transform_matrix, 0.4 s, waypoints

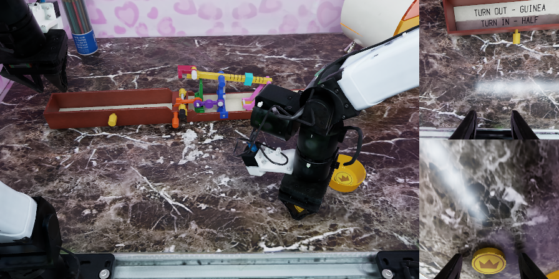R 134 -110 15, -1 -2 -100, 88 -48 0, 57. L 249 316 194, 20 0 -98, 0 -100 0, 37. Camera -219 45 540, 70 1 -72, 0 -100 -2
right matrix: 0.478 0.878 -0.014 0.134 0.878 -0.478 -0.022 -0.110 -0.026 -0.002 -1.000 0.015; gripper: 0.057
left matrix: 0.980 0.001 0.199 0.249 0.001 -1.000 0.004 0.316 0.199 -0.004 -0.980 0.194; gripper: 0.037

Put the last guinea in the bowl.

right matrix: 0.478 0.878 -0.014 0.133 0.878 -0.478 -0.022 -0.110 -0.026 -0.002 -1.000 0.015; gripper: 0.040
left matrix: 0.980 0.002 0.198 0.249 0.001 -1.000 0.003 0.316 0.198 -0.003 -0.980 0.194
